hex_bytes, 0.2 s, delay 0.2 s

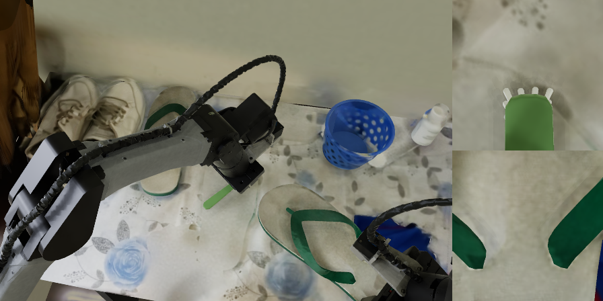R 242 681 168, -28 89 35, 68 -7 73, 73. L 35 772 409, 24 95 20, 65 0 -76, 25. Camera 799, 0 85 52, 100 0 0

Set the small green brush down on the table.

7FC8028007FD7F6801A7980080080080080080075F
